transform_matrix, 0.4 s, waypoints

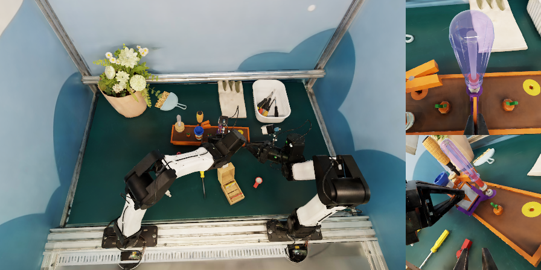R 326 -168 101, 50 82 -27, 61 -55 -57, 16. L 378 -52 104, 81 -8 -59, -11 -99 -2, 2. Camera -88 44 935, 49 -2 -87, -3 -100 1
right matrix: 0.619 0.607 0.499 0.326 -0.121 -0.554 0.824 -0.168 0.776 -0.570 -0.270 0.101; gripper: 0.016
left matrix: 0.580 -0.110 0.807 0.378 -0.081 -0.994 -0.078 -0.052 0.811 -0.020 -0.585 0.104; gripper: 0.002

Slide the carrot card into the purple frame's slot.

right matrix: 0.615 0.613 0.495 0.326 -0.115 -0.552 0.826 -0.168 0.780 -0.565 -0.269 0.102
left matrix: 0.579 -0.110 0.808 0.380 -0.077 -0.994 -0.079 -0.052 0.812 -0.017 -0.584 0.099; gripper: 0.000
